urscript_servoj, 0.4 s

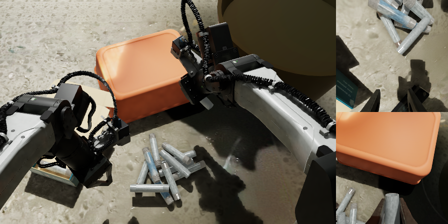R joints 19 98 77 -34 -7 -17, 417 -62 164, 51 30 -81, 60 -79 8, 20. L joints -9 79 57 -72 19 38, 191 145 118, -12 -31 -94, -70 -65 30, 39. Camera 0 4 720, 51 -2 -86, -1 -100 1
servoj([0.3371, 1.7147, 1.3523, -0.5851, -0.1148, -0.2987]) # right
rq_move(201) # right
servoj([-0.1624, 1.3805, 0.9916, -1.2568, 0.3273, 0.6556]) # left
rq_move(150) # left

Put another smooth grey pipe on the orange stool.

servoj([0.2978, 1.9320, 1.7091, -0.7505, -0.1163, -0.2253]) # right
rq_move(255) # right
servoj([-0.2344, 1.3441, 0.9326, -1.1432, 0.3716, 0.7703]) # left
